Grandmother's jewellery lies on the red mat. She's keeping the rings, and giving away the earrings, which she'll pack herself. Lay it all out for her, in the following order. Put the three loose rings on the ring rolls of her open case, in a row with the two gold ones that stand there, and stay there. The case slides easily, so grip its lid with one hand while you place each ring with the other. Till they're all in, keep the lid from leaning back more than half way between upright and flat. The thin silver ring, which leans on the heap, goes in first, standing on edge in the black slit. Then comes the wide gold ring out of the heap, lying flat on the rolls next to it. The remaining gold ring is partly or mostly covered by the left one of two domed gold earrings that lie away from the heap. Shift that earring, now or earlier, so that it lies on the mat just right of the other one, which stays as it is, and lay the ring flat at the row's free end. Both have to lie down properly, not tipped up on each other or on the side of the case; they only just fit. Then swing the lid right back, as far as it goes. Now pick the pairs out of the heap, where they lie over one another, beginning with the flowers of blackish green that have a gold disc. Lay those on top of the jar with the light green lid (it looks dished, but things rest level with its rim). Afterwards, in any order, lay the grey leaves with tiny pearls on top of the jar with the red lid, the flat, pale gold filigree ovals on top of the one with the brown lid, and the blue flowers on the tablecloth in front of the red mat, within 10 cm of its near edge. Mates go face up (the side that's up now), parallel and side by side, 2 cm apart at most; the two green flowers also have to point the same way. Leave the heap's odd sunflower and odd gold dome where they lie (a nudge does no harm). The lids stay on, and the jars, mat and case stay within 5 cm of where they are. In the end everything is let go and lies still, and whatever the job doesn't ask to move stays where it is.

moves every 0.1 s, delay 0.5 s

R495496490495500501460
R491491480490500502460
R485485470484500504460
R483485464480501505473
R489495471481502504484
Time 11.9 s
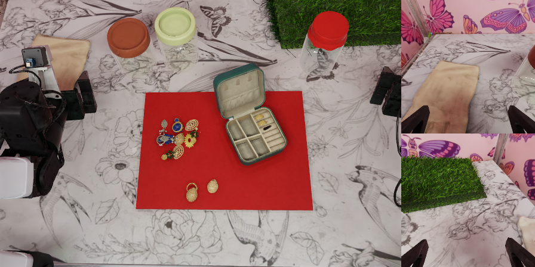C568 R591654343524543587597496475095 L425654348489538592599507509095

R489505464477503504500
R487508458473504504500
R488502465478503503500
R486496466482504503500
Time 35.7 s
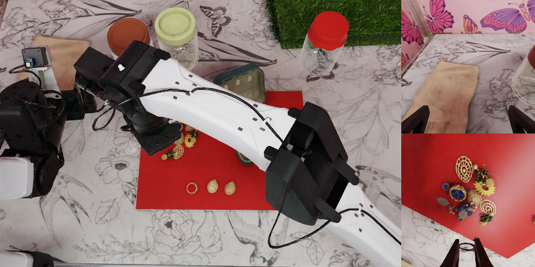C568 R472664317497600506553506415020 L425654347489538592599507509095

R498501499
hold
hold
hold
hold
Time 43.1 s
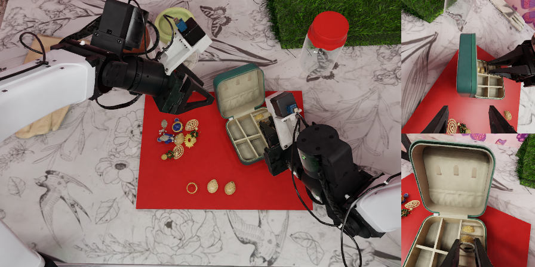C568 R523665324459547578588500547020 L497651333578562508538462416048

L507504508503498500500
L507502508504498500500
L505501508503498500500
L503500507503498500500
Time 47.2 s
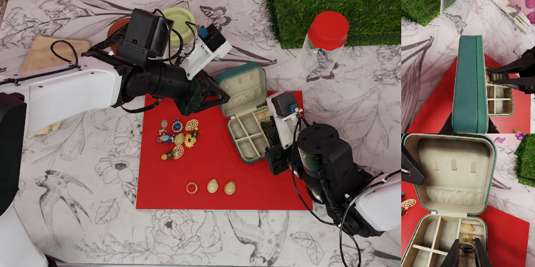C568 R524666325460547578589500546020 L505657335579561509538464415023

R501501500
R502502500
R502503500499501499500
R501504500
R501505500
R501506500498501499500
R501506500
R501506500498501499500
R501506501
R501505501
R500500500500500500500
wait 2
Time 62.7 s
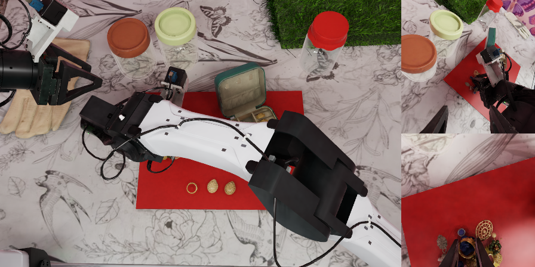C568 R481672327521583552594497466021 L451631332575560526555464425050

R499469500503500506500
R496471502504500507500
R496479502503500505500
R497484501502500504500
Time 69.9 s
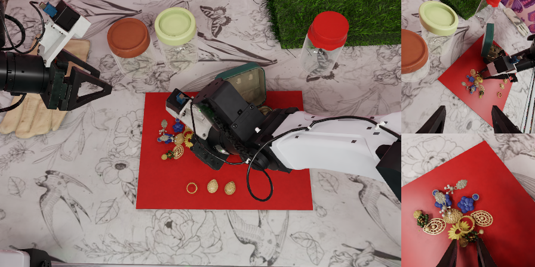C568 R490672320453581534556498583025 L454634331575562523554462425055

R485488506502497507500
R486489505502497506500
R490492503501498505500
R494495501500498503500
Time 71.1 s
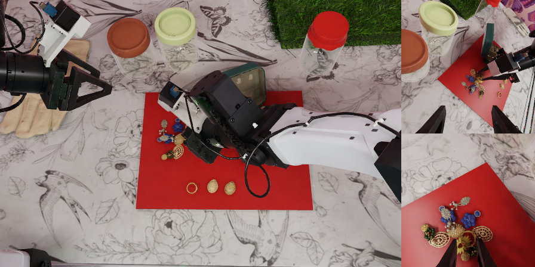C568 R485669322446577535554499584025 L454634331575562523554462425055

R499504503
R499505503499501499500
R500507503
R501508502499501499500
R502508501
R501507501499501498500
R501505501
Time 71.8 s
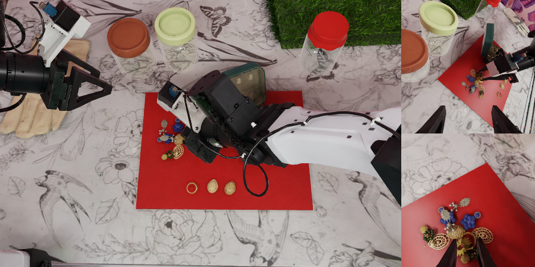C568 R485670323446577535554499584025 L454634331575562523554462425055

R500505501
R502504500
R502503500
R501502501
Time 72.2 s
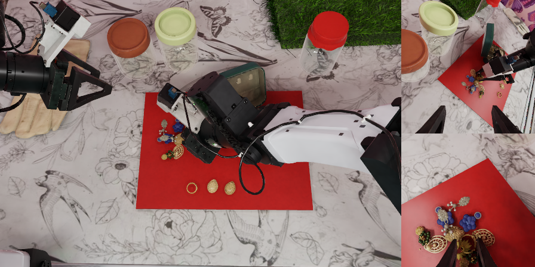C568 R485672323447578534554500584025 L454634331575562523554462425055

hold
R501501501
hold
hold
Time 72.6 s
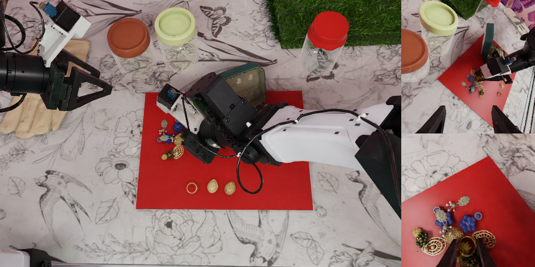C568 R485673323448578533554500584025 L454634331575562523554462425055

R501501501
hold
R501502500500500500495
R501501500499500500495
R501501500499500500495
R501502500499500499495
R501502500500501499495
R502502500500501499495
R500490501501500501508
R498478501503500504500
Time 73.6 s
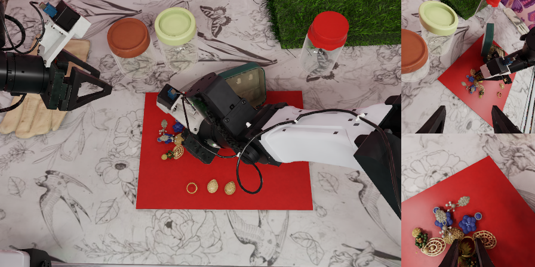C568 R485673323448578534554500584022 L454634331575562523554462425055

R499475501503500504500
R499472501504500505500
R503473497503500504500
R508477493502500503500
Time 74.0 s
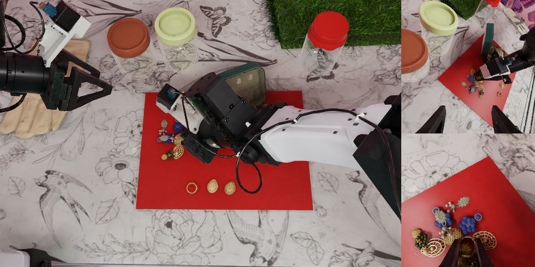C568 R484673323448578534554500584021 L454634331575562523554462425055

R509478492502500503500
R509479493502500503500
R502476499503500504500
R497473503504500505500
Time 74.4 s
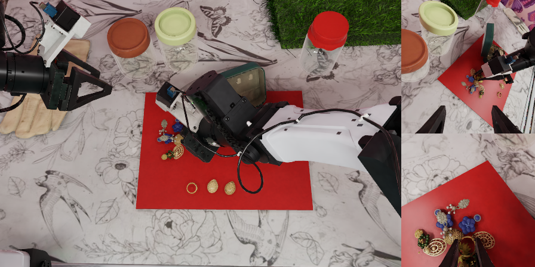C568 R484670324446577535554499584022 L454634331575562523554462425055

R497481502503500503500
R498486501502500502500
R498488501
R498492500501500501500
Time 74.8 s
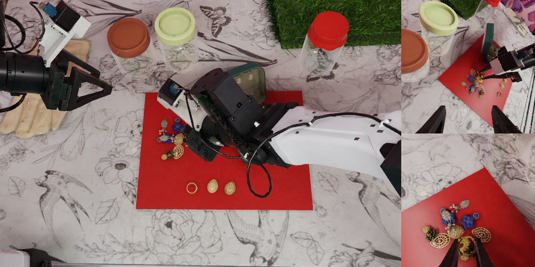C568 R485666323445575536554499584022 L454634331575562523554462425055

R499495500
R499497500500500500500
R499497500
R499496499
R499497499
R499497499
R499497499
R499497500
R499497500
R499497500
R499497500
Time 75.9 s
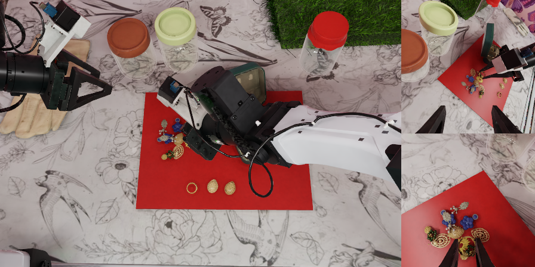C568 R485665323444575537554499584022 L454634331575562523554462425055

R500498500
R500498500
R500498500
R500498500
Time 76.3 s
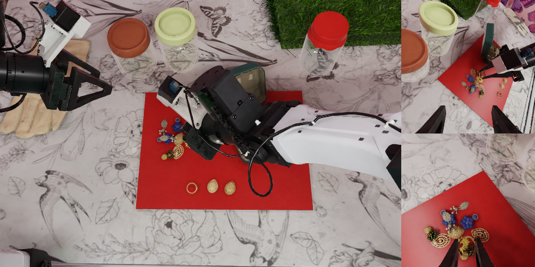C568 R485665323445575536554499584022 L454634331575562523554462425055

R500498500
R500498500
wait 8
R504489498503503504500 L499500500500500500460
R509479496505507507500 L499500500500500500460
R517481491506511508500 L511510498498502501520
R521487490506514508500 L522519497497503502540
R522495487506516508500 L538522500497506502520
R524499488506517507500 L545521508499506502500
R529503488505518506500 L549513520503506501500
R533506488505519506500 L550511526505505500500
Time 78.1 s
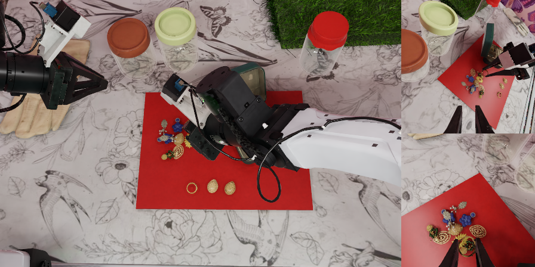C568 R487661323444572541557498582022 L454634331575562522554462425026

R534504493506519507500 L549512527505504500500
R532501498506519507500 L549510528506504499500
R530496505507519508500 L542510527505502499500
R530494507508519509500 L534512524504500500500
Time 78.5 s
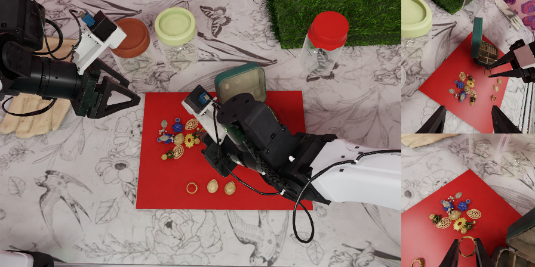C568 R496659316447566554570498572022 L470639328577562512545460420055

R530496508507517508500 L524517518502498501500
R530498509506514507500 L517523512501497502500
R524499511504510506500 L516523512501497502500
R521500512503506505500 L515524511500497502500
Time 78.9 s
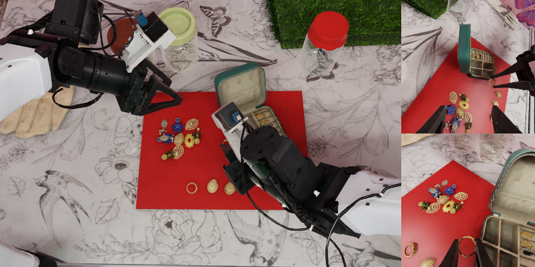C568 R505660313453561564580498561022 L485643330579561506537461416055

R520507512501505502500 L517517516502498501500
R520514509499503499500 L518510520504498500500
R518516506498503498500 L517508520505498500500
R517518504497502496500 L516507519505497500500
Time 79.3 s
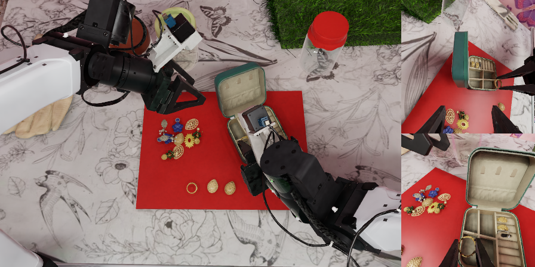C568 R514659313459554573587500549022 L493647331579561506536461415055

R512514507499503496500 L515509518505497500500
R508510510500503496500 L515511516504497501500
R505511508499503496500 L513513516503498501500
R504511506499502496500 L512512515503498501500
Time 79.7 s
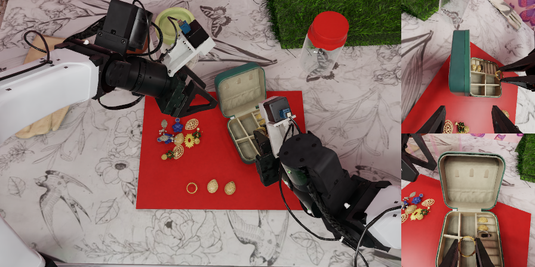C568 R521659318463552577591503541022 L498651332579561505536460416055

R502508505500501497500 L509506514503499499500
R503508504500501497500 L508502511502499498500
R502506504 L506500511502499498460
R502506503 L505501510502500499460
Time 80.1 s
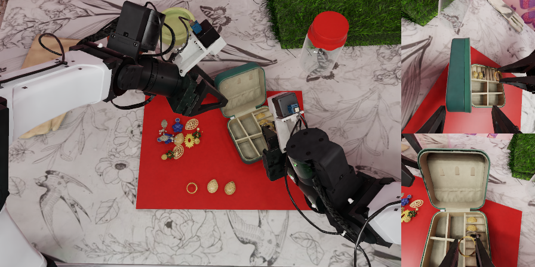C568 R524661320467553578593502538022 L503653333579561506536462415055

R502506503 L505501509502500499475
R502506503 L505501509502500499488
R501505502 L505501509502500499488
R500502502 L505501509502500499488
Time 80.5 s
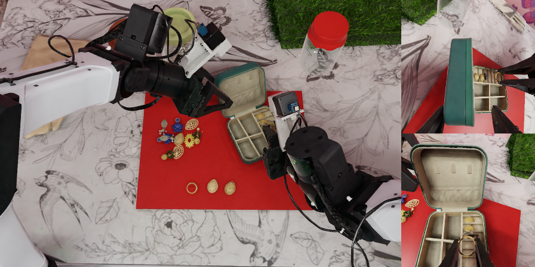C568 R525662321468554578593501537022 L504655334579561506537461415046

L504501508
R499499501 L503501506
L501500504
L501500502
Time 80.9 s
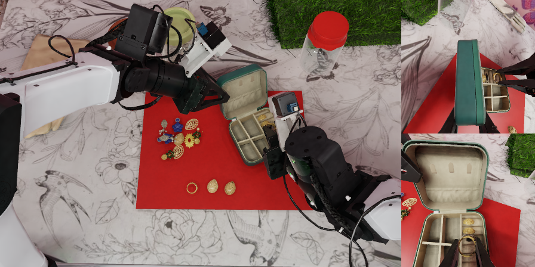C568 R525664321469555578593500537022 L505655334579561507537461415024

L501500502
L500500502
hold
hold
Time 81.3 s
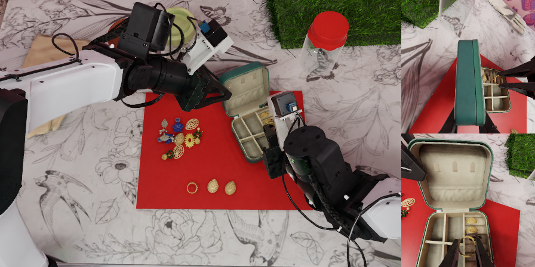C568 R525663322470554579593499537022 L506655336580560507536461415024

hold
R502501500
R504502500499501500500
R507503500499502499500
R509505501
R509506500498502499500
R509508499498502498500
R506509497497501498500
R505511497497501498500
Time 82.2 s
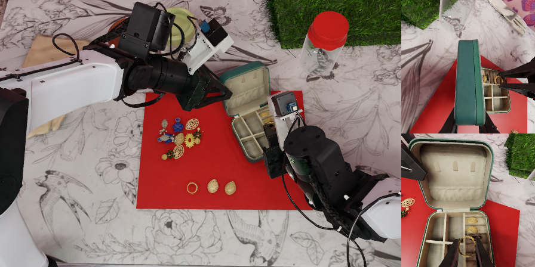C568 R525663322470554579593499536022 L506655336580560507536462415023

R505511497497501498500
R505511497497501498500
R504507498
R504505498
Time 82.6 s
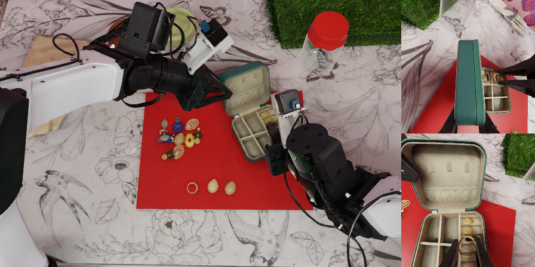C568 R527664323471554579594499534022 L506655336580560507536462415023

R504504499
R504503499
R504503499
R503503498
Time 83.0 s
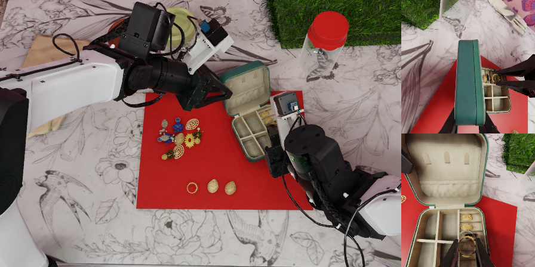C568 R527666322473556578594498535022 L506655336580560507536462415023

R503503498
R502503498
R502503498
R502503498
R502503498
R502503498
R502502498
R501501499
hold
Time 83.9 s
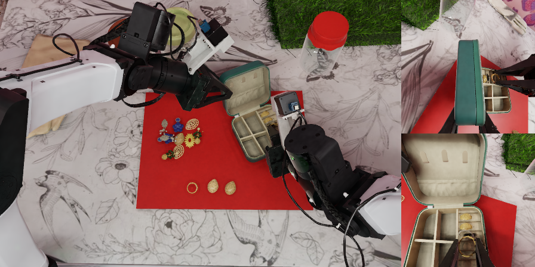C568 R527666322473556578594498534022 L506655336580560507536462415023

hold
hold
R501501501
R501501502
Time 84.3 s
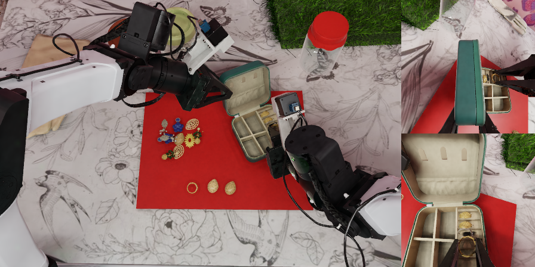C568 R528667322473557578594498534022 L506655336580560507536462415023

R501501501
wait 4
R499501500500499499514
R498500500500499499505
hold
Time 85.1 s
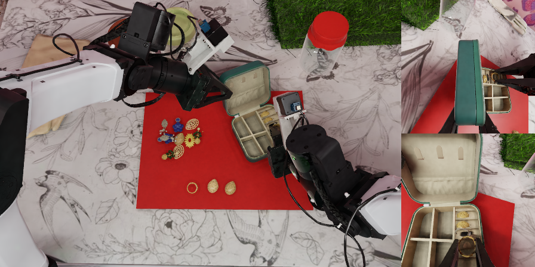C568 R529667322474557578594498533022 L506655336580560507536462415023

hold
hold
hold
hold
hold
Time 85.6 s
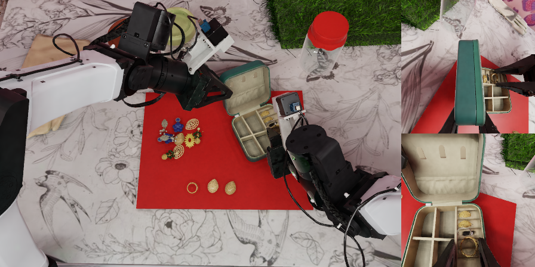C568 R528667322473557578594499534027 L506655336580560508536462415023

hold
R500493502502501501500
R499486503503501503500
R499482502504501504500
R499477502505500506500
R504481494504500505500
R509489485502500504500
R500488481499504504500
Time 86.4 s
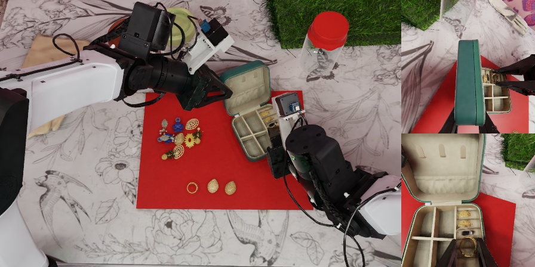C568 R528667322474557578594498534027 L506655336580560508536463415023

R488482483497508506500
R472485481492515505500
R467491480488521503500
R468499476484526501500
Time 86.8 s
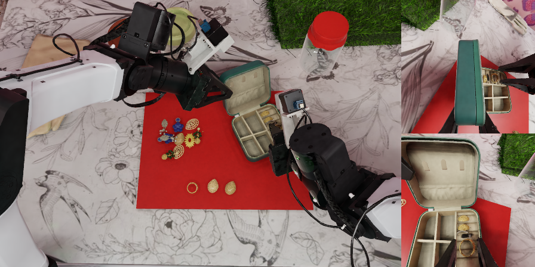C568 R529663322473554580594498533027 L506655336580560508536463415023

R476509472480530498500
R479516468478530497500
R478518464478530497500
R477521461479529496500
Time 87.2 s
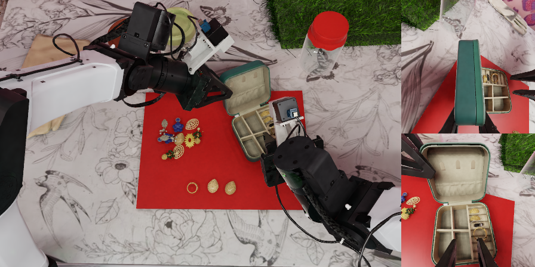C568 R522659316476557579596501528027 L506655336580560508536463415023

R476522460481528495500
R483522465484524496500
R489522468486520496500
R500519476490515496500
